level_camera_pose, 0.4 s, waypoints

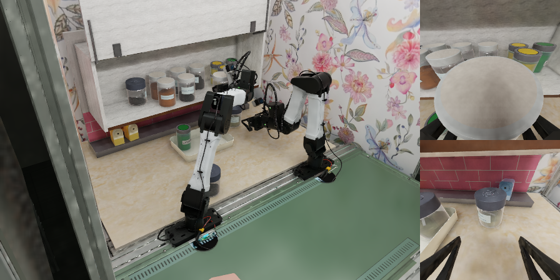R 203 784 1402, -62 26 74, 77 1 64, 91. L 55 592 1352, -54 18 82, 84 2 55, 80. Camera 866, 0 54 84, 100 0 0
R551696600438526574577501564091 L514648588446518582584502555080

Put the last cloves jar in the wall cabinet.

R551696600438526574577501564092 L513646587446517582584501555060
